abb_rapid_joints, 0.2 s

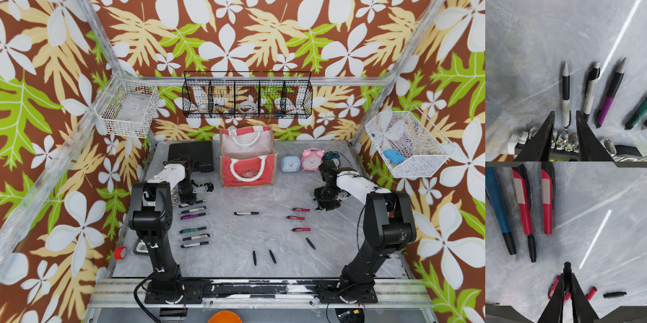R joints 4 103 68 -54 1 77, 317 -284 45, -1 -1 -100, -96 -29 1, 9. L joints -1 113 78 -55 0 75, 358 300 33, -1 1 -100, -97 -24 1, 27. Camera -105 63 901, 62 0 -78, 0 -100 0
T_ROB_R: MoveAbsJ [4.0,103.4,68.3,-54.4,0.6,77.4], vmax, fine, tool0;
T_ROB_R: g_MoveTo 8.9;
T_ROB_L: MoveAbsJ [-0.7,113.4,78.1,-55.0,-0.5,75.3], vmax, fine, tool0;
T_ROB_L: g_MoveTo 26.6;

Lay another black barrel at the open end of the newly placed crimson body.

T_ROB_R: MoveAbsJ [1.4,105.1,71.4,-55.6,-0.5,79.6], vmax, fine, tool0;
T_ROB_R: g_MoveTo 2.1;
T_ROB_L: g_MoveTo 27.7;
